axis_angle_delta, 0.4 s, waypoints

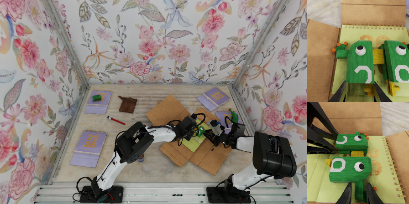R 321 -259 37, 58 62 -52, 72 -69 -1, 21. L 343 -155 35, 51 -47 -72, -67 -75 1, 35. Camera -136 65 878, 64 -1 -77, 0 -100 1

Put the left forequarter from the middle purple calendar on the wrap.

right position: 0.0 0.0 0.0; rotation: 0.52 0.74 -0.43 0.1; gripper: 2.1
left position: -0.7 -1.1 0.0; rotation: -0.42 0.55 -0.72 0.8; gripper: 0.0
